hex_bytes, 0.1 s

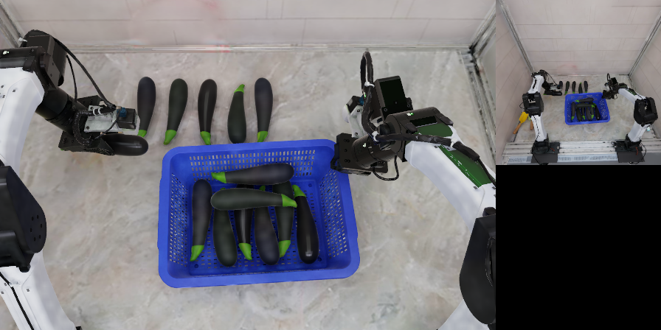R 178 783 378, -37 91 19, -93 -37 -5, 13. L -273 748 409, 39 92 0, 10 -4 99, 39. Camera 883, 0 90 43, 100 0 0

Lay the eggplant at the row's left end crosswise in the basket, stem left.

800800800800800800ED26AE7AD85A81A8017D1A65
